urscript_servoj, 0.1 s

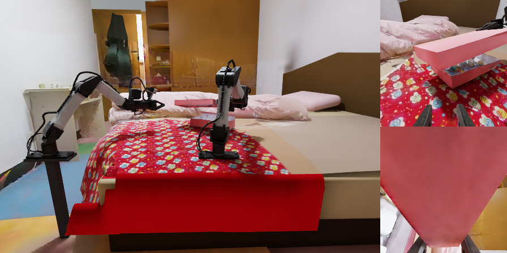R joints -31 102 59 17 -67 -102, 440 -492 185, 77 61 -17, 26 -6 96, 36. L joints -46 130 90 36 18 -2, 412 -94 189, 44 -90 -7, -89 -44 5, 27. Camera -961 -251 404, 97 -2 -26, -2 -100 0
servoj([-0.5404, 1.7794, 1.0346, 0.2896, -1.1761, -1.7798]) # right
rq_move(156) # right
servoj([-0.8055, 2.2738, 1.5680, 0.6244, 0.3056, -0.0320]) # left
rq_move(182) # left

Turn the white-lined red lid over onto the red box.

servoj([-0.6697, 1.9433, 0.9971, 0.7283, -1.3254, -1.8194]) # right
rq_move(173) # right
servoj([-0.8227, 2.4448, 1.7353, 0.6250, 0.4237, 0.0047]) # left
rq_move(180) # left
